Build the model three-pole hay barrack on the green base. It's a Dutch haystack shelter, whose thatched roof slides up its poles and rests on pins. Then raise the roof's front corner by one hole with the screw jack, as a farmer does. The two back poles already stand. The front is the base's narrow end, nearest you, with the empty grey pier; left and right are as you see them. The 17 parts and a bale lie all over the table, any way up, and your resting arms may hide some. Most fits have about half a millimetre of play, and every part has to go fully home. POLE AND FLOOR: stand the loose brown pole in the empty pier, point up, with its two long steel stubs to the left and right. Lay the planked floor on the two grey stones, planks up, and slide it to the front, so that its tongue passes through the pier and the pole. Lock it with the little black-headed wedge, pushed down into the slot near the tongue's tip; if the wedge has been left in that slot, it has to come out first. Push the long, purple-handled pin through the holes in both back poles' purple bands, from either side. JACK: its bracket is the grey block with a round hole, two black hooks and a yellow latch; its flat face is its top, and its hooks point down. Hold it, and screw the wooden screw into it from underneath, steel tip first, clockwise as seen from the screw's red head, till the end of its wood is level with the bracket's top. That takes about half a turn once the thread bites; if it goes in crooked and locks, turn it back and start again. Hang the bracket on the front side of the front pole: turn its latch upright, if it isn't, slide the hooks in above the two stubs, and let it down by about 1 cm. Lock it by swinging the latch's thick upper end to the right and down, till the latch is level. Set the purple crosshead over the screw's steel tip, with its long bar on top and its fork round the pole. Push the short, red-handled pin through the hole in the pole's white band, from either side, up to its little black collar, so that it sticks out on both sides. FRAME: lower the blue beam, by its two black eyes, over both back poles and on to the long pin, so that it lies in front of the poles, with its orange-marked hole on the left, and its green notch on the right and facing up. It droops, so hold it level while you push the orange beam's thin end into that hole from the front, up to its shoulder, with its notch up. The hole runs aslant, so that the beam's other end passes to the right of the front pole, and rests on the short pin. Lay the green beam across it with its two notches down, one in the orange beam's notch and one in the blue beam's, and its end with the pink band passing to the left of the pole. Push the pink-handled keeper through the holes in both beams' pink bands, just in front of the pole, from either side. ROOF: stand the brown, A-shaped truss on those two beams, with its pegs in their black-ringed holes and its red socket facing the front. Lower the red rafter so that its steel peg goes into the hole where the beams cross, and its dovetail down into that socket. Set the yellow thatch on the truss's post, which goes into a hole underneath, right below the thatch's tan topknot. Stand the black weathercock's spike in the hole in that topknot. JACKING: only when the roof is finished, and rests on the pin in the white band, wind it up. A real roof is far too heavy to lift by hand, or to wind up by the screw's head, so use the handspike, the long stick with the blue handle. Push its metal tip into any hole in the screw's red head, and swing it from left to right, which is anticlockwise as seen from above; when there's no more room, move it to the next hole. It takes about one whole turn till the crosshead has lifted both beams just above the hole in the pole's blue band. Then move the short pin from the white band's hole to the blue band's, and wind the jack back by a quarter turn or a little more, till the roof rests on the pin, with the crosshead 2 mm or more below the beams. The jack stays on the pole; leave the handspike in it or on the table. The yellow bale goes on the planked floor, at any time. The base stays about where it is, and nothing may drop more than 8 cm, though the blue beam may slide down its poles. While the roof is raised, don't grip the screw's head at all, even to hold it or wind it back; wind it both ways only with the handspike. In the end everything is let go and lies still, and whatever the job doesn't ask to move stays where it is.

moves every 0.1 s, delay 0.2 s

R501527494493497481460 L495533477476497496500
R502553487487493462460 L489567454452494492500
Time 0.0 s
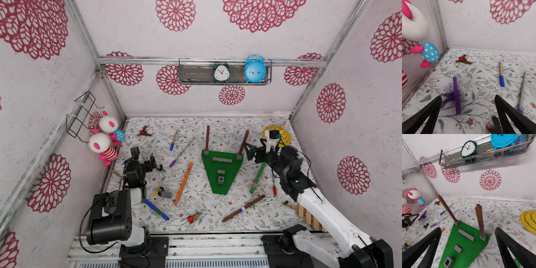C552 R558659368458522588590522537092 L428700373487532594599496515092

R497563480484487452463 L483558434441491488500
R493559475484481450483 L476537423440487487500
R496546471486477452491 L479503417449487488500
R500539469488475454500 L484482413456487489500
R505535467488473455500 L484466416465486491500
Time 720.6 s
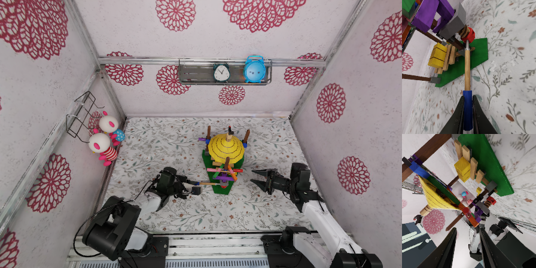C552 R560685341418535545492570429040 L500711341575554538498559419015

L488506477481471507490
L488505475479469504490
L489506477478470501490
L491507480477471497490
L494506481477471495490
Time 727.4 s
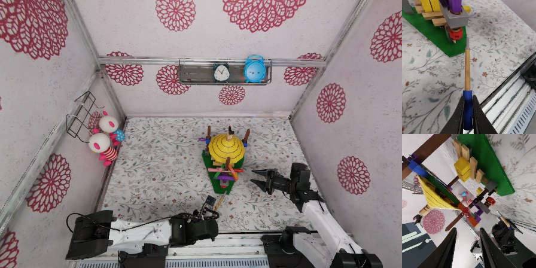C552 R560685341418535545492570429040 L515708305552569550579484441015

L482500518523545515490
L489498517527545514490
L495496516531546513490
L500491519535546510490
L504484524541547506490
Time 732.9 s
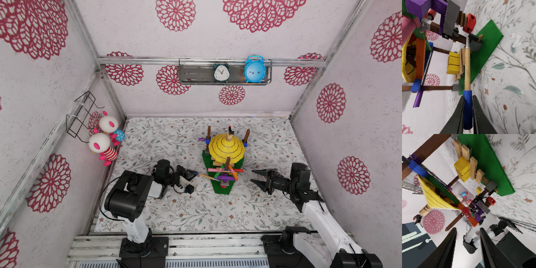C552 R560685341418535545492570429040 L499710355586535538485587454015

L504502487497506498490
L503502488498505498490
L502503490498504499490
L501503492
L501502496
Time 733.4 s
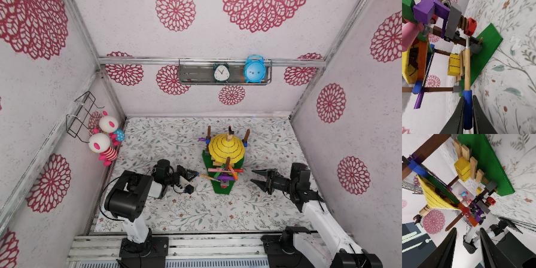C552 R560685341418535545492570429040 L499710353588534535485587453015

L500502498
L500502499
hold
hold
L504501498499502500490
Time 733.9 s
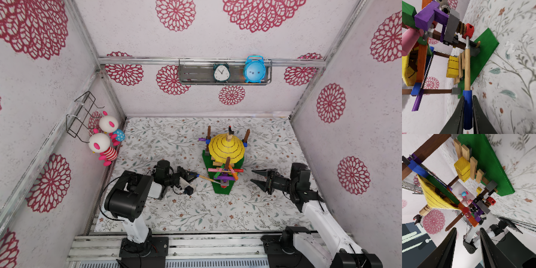C552 R560685341418535545492570429040 L500710352588533533485587453015

L509501496499504500490
L512501496500505499490
L514499499500505499490
L515498500501505499490
L518496500502506499490
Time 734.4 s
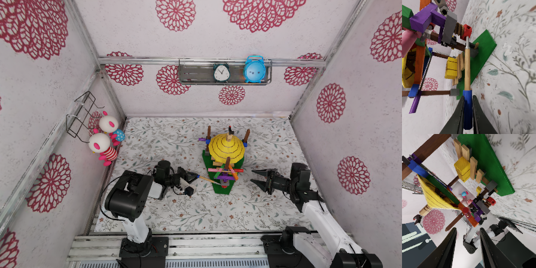C552 R560685341418535545492570429040 L500711351589534531484586452015

L517495499502506499490
L515496498502505499490
L512496498501504499490
L512496498501504499490
L512496497501504499490
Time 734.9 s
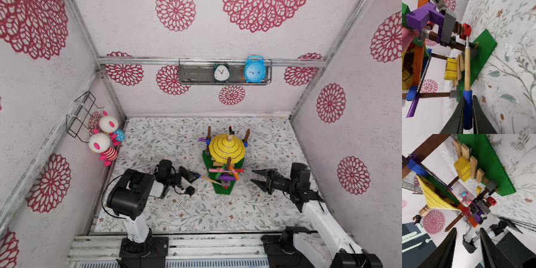C552 R560685341418535545492570429040 L502711352589534530483586453015

L512496498501504499490
L510497498501504499490
L506498498500503499490
L503498498
L501499496
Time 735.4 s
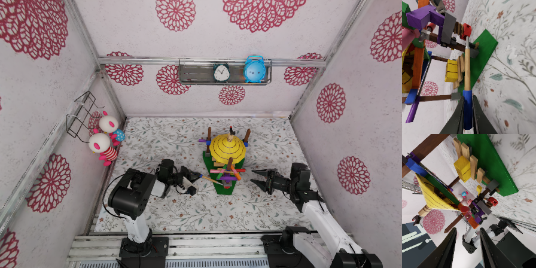C552 R560685341418535545492570429040 L504711352590534529482587454015

L499501497
L498501497
L498501497
L498501497
L498501497
L498501497
L498502497
L499502497
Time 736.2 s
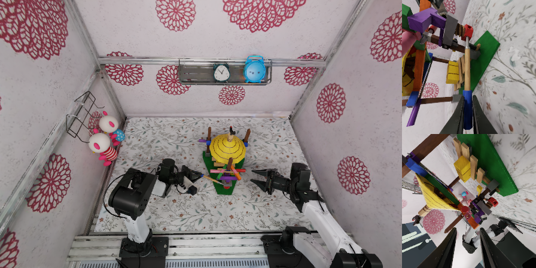C552 R560685341418535545492570429040 L505710352590533528482587455015

L499501498
L499501498
L499501498
hold
hold
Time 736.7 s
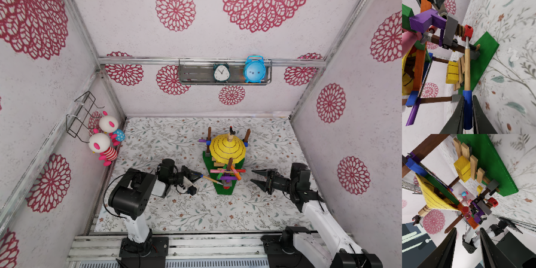C552 R560685341418535545492570429040 L505710352590533527482587454015

hold
R495501511503497500500
R489502521505494500500
R486504526505494500500
R483504525504494500500
R484499518505496500500
R485495515506499501500
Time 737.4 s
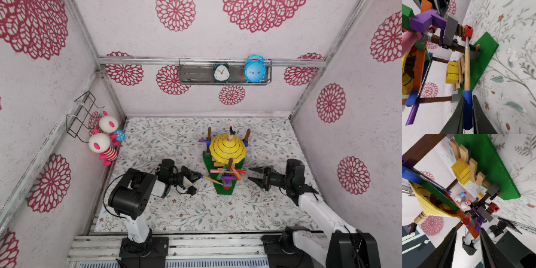C552 R557688346416536540495568427040 L505710351590533527482587454015

R486498511504500501500
R487501509
R488506505499500500500
R489508501497499500500
R493507500
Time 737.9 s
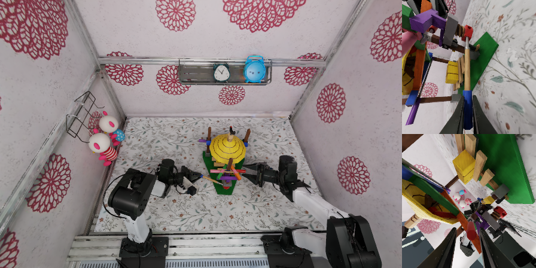C552 R551688349414534538498572430040 L504710351590533527482587454015

R497505501
R499503502
R499502502
R499502502
R499502502
R499502501
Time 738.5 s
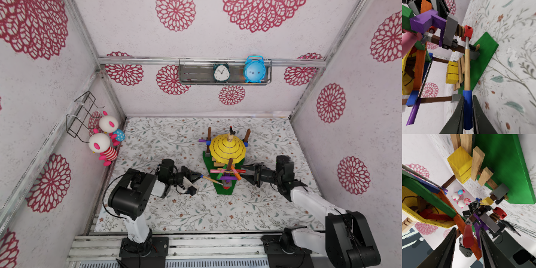C552 R549690349414535537499571429040 L504710351590533527482587454015

hold
hold
R500501500500500500495
R500502499500500500495
R500502499500500500495
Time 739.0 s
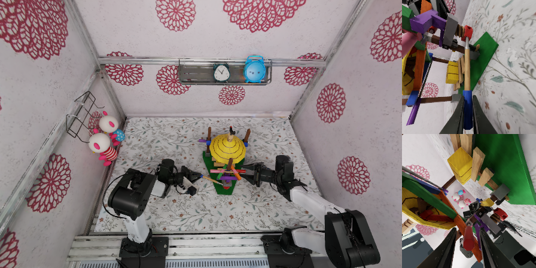C552 R549690350414535537498570429039 L504710351590533527482587454015

R500501499500500500495
R500502499499500500495
R500502498499500500495
R500502499499500500495
R500502499499500500495
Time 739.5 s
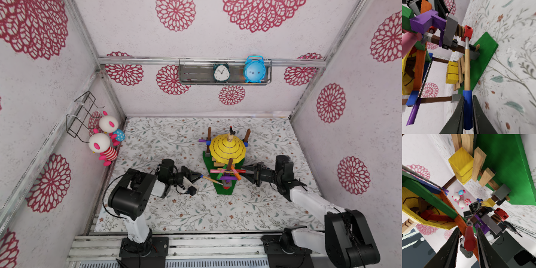C552 R549690350414535537498571429029 L504710351590533527482587454015

R500501499500500500495
R500501499500500500495
R500501500500500500495
R500499501500500500495
R500499501501500500495
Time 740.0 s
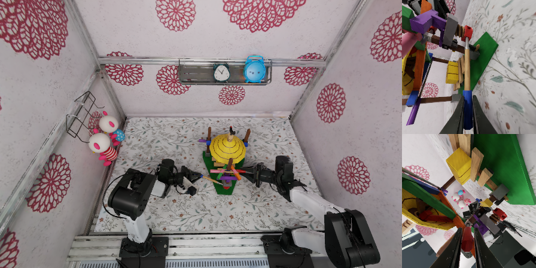C552 R549691349414535537498570429020 L504710351590533527482587454015

R500499501501500500495
R500499500500500500495
R500500500500500500495
R500500500500500500495
R500500500500500500495
